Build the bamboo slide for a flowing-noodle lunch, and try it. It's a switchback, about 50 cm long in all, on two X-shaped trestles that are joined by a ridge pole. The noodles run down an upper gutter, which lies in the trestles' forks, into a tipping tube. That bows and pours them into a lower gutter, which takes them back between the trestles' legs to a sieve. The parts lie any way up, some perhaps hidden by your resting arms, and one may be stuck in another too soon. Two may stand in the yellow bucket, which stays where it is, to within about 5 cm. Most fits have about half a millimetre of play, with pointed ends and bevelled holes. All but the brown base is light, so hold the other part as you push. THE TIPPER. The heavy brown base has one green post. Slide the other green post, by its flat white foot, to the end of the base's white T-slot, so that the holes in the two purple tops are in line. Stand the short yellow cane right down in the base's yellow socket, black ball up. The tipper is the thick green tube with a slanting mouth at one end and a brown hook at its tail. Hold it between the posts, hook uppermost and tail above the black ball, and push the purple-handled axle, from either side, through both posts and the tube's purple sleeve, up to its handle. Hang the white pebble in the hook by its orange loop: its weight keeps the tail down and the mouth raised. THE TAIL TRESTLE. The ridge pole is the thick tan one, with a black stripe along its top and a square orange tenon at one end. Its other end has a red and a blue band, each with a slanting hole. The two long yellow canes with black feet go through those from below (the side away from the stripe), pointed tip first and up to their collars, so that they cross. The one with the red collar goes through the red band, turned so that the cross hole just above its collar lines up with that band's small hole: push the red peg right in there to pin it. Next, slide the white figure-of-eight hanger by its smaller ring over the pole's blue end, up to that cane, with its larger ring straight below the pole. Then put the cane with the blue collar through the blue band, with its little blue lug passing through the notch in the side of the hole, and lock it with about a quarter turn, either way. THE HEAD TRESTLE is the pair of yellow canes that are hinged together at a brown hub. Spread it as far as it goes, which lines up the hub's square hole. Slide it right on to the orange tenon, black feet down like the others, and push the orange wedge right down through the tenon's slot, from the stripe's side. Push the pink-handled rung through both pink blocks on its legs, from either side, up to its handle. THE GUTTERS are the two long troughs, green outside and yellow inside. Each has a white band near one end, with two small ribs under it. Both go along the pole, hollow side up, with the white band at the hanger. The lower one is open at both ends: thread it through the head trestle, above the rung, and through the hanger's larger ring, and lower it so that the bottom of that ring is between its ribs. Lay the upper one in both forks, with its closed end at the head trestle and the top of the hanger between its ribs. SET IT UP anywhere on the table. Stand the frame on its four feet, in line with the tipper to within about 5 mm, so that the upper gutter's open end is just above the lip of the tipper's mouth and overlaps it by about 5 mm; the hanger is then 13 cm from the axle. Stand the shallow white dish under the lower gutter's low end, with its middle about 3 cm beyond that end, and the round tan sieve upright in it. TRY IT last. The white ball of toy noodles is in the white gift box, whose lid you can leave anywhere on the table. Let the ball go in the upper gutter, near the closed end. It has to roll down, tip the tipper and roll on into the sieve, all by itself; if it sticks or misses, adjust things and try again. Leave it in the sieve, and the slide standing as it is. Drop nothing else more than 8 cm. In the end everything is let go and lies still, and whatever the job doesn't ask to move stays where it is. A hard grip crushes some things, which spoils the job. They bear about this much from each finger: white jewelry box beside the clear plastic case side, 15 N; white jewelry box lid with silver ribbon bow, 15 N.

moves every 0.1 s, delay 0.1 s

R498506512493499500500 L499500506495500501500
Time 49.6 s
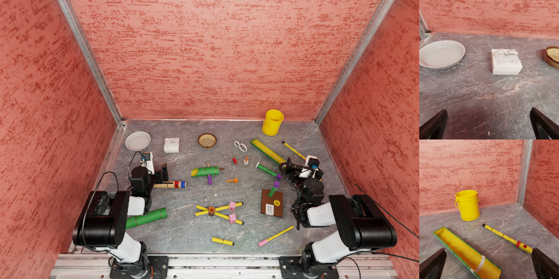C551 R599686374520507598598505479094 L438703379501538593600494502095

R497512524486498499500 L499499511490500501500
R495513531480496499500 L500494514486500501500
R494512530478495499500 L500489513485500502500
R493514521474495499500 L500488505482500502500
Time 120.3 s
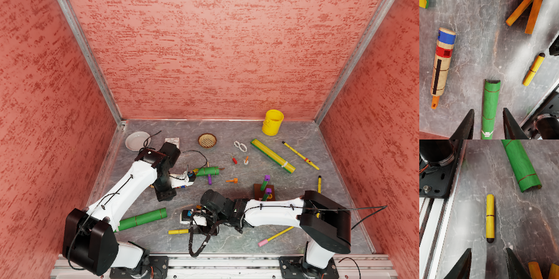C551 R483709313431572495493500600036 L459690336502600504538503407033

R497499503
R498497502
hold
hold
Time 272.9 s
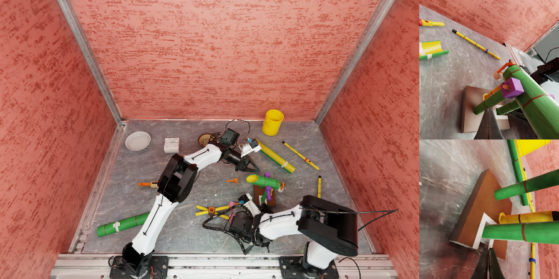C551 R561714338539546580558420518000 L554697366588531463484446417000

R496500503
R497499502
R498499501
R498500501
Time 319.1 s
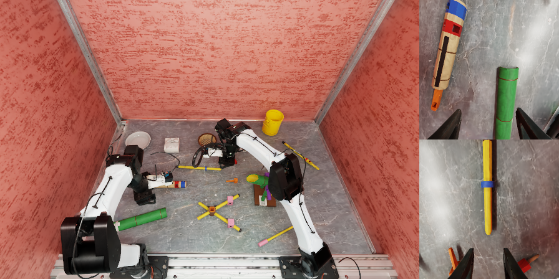C551 R516708384479598503509499600031 L441697338516598506534500406063

L461502474495502519500
L460500471494502520500
L459499469493502521500
L464499471493502518500
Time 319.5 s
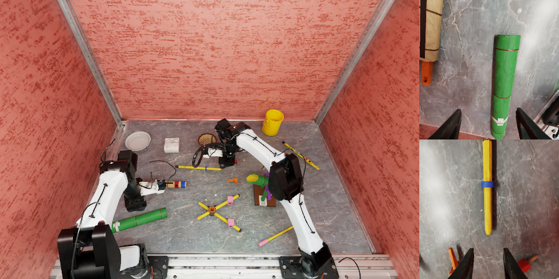C551 R516708384479598503509499600031 L430697331500600504533503406063

L464500470492502518500
L466501471492502517500
L469501472492502516500
L477506479493502513500
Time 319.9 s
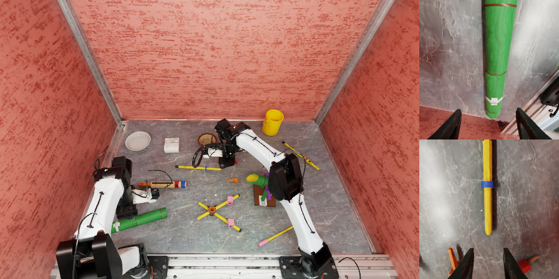C551 R516708384480598503509499600031 L421698324486599499531503405063

L484510487495502509500
L489513491496501507500
L491511496498501506500
L491508498499500505500
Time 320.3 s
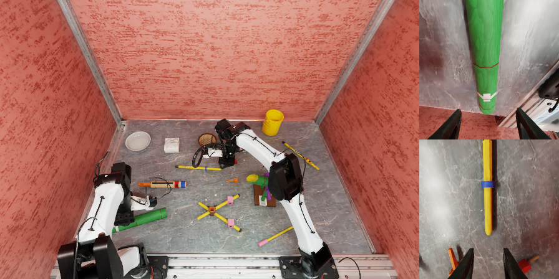C551 R516708384480598503509499600031 L418702319480598494529501404063

L492507499499500504500
L493507499499500504500
L493508498499500504500
L493508497498500504500
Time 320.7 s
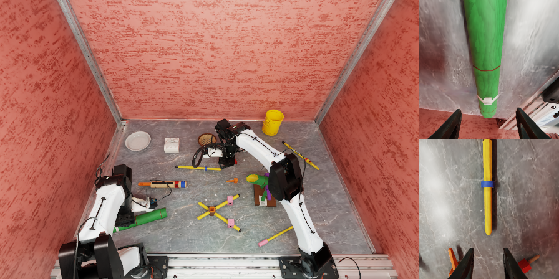C551 R516708384480598503509499600031 L417704320478598495529502404063

L493505497498500504500
L493502498498500504500
L494501498498500503500
L494500497498500503500
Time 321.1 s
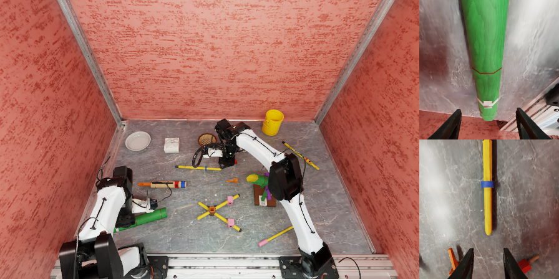C551 R516708384480598503509499600031 L417706320478597496529502404063

L495500496497499503500
L495500496497499503500
L496500496497499502500
L497500497
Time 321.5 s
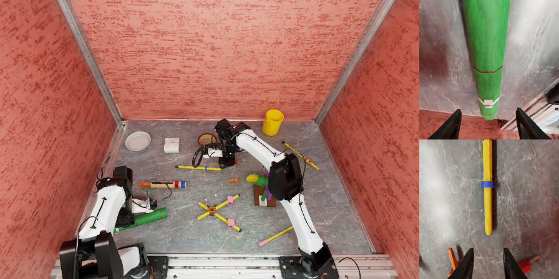C551 R516708384480598503509499600031 L416706319476597495528502404063

L498500497
L499499498
hold
hold
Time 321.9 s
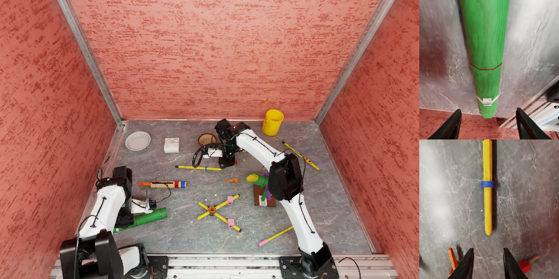C551 R516708384480598503509499600031 L416706319475597493529501404063

hold
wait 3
L498509502
L496518501
L495525501
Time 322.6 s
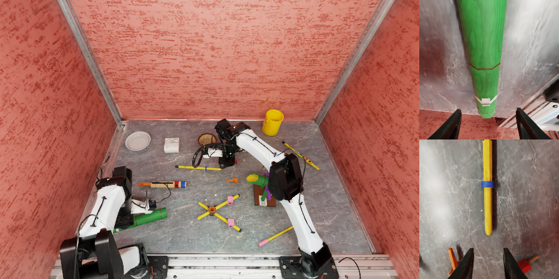C551 R516708384480598503509499600031 L415708318475597492530500405063

L495525502
L496521506503502501500
L497513507504502501500
L497511506504502501500
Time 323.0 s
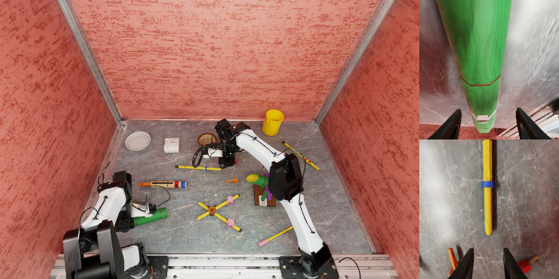C551 R516708384480598503509499600031 L414714317476597491530498405063

L497510505503501501500
L497512503
L497512502
L497512502
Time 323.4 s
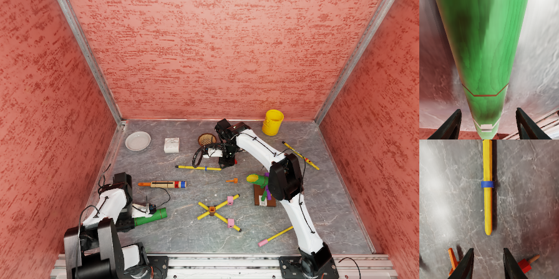C551 R516708384480598503509499600031 L414717318475597493530500405063

L497511502
L498509502
L498506502
L499504502
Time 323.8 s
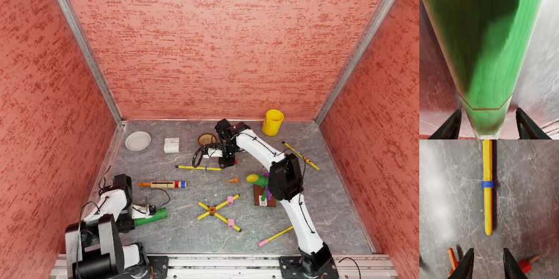C551 R516708384480598503509499600031 L413719318475597493530501405063

L499503501501501500482
L500503500500501500482
L500503500500501500490
L501503499
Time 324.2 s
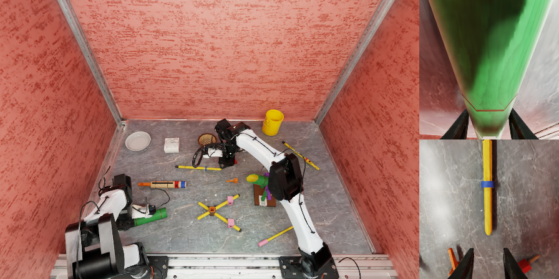C551 R516708384480598503509499600031 L413719319475597494530501405046

L500502500
L500500500
L500500501500501500493
L500500501500501500493
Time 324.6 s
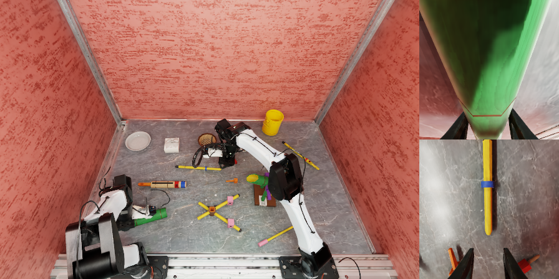C551 R516708384480598503509499600031 L413720318475597493529501404044

hold
hold
hold
hold
L500500500500500500460
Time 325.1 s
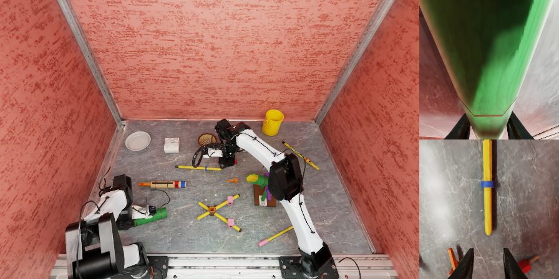C551 R516708384480598503509499600031 L413720319475597494529501404040

L500500500500500500460
L500500500500500500461
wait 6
R500496498499503502500 L501491502501500500490
R500491496497505504500 L502482504502500500490
R498488494495507506500 L503474504
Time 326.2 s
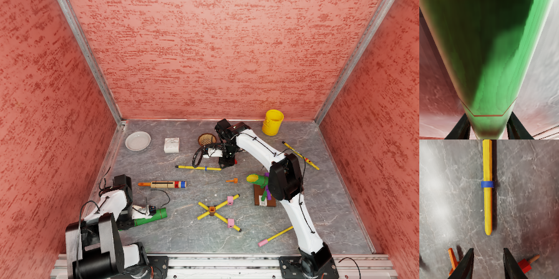C551 R516708384479598503510499600031 L413720318475597493529501404040

R497483491494508508500 L502468507504500500490
R497477489493510509507 L505462512508500499490
R498471486492511511507 L507459516511500499490
R499471488494509509500 L507468513509500498490
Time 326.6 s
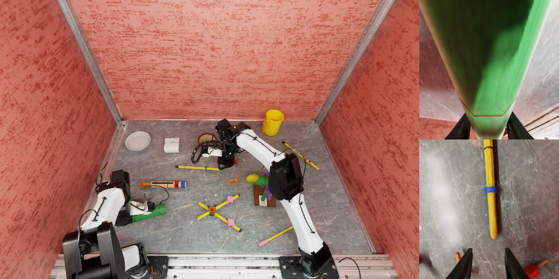C551 R514708382474597499516506599035 L412711321474597498528505404040

R498464488494510510500 L510467514511499497490
R497461488494510511500 L513466515513499496490
R497463486493510511500 L514463518515499496490
R498458483491512512507 L516454525520499496490
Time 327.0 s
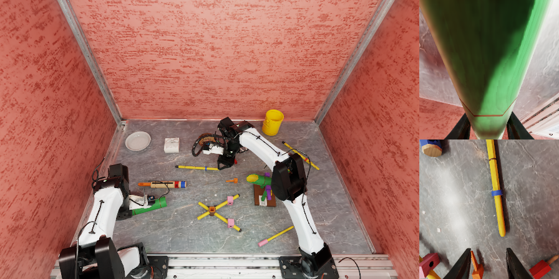C551 R513703379467594495524513596037 L415702325475597508526514404040

R497454480488514514507 L518450528523499494490
R497451478486515515508 L521451534525500493490
R496448477485516516505 L522455537527501492490
R497449476484515515506 L521468543525501491490
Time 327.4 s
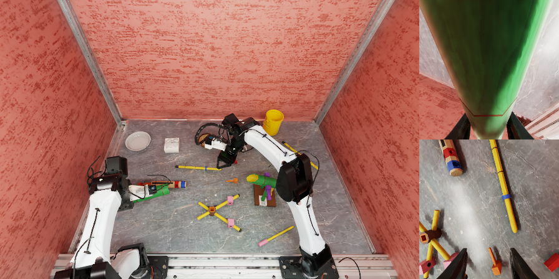C551 R512694376456589491534526590047 L419689334478594527525532409040

R497451476484514514500 L520476549526501491490
R498459480487511512500 L515480546523501492490
R499462480487510511500 L515485551523502492490
R500462480487509511500 L515490553523502492490
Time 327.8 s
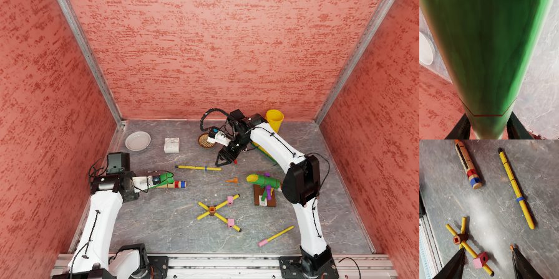C551 R511685371445582486541541581051 L424685344485588544524547415040

R500461480487509511500 L517493553522503492490
R501457479487509512508 L519492554524503491490
R501454478486510512508 L520488557526504490490
R501457479487508511500 L519486552525504491490
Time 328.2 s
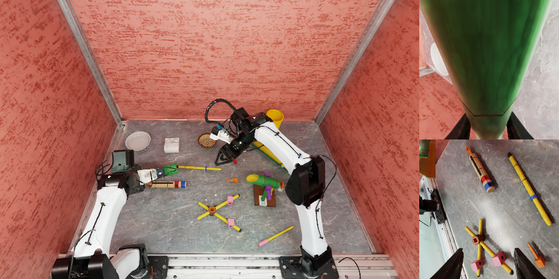C551 R510678367437576481544554571056 L428687356491582556524557421040

R501455478486508512500 L522483553526505490490
R502453476484509512500 L525480554528506490490
R503460479487507510500 L521480545525505491490
R503456478485507511500 L524477544527506490490
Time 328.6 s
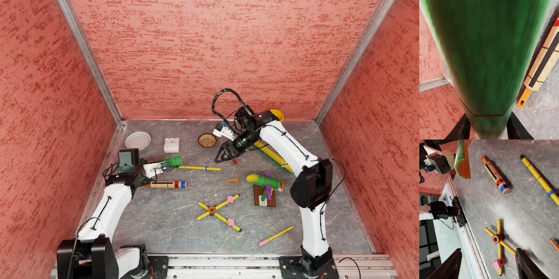C551 R510669363429567478545567560058 L433689368499572569524567430040

R503454477483508512500 L527473545529507489490
R502456478480508512500 L533471544531509488490
R501457479479508512500 L535469542532510487490
R495464483478507511500 L536463536533511487490
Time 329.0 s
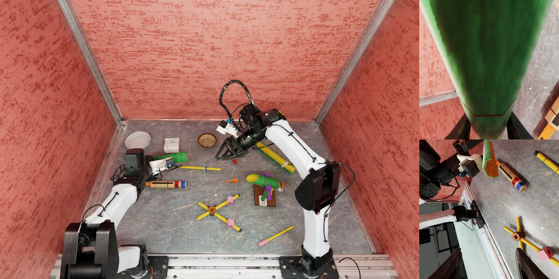C551 R509660358422557474543578544058 L440690378508559580525576441040

R492471486477506510500 L536459532534512486490
R488480491476505508500 L537455524535513486490
R486487496475505507500 L537453518535514486490
R484495501476504505500 L536451510533514487490
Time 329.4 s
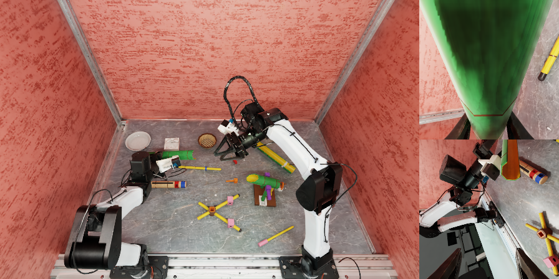C551 R507655356417546469540589523058 L449689384522540589527585455040

R484500504477503504500 L533449505531513488490
R485500503481502504500 L528450501528511489490
R488496501486501504500 L523455498525510491490
R490492500490501505500 L519461497521508492490
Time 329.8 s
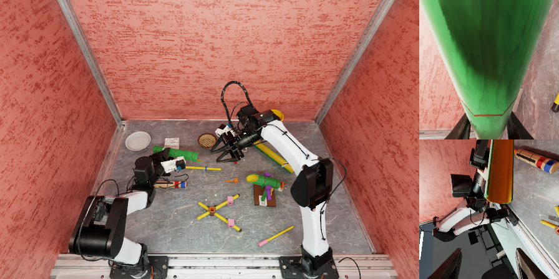C551 R504657357415538464540591501058 L457683386534520592530590470040

R491492500491500504500 L516466495518507493490
R492494500492500504500 L514468495516507493490
R492496500492500503500 L513471494515506493490
R493496499493500503500 L512473494514506494490
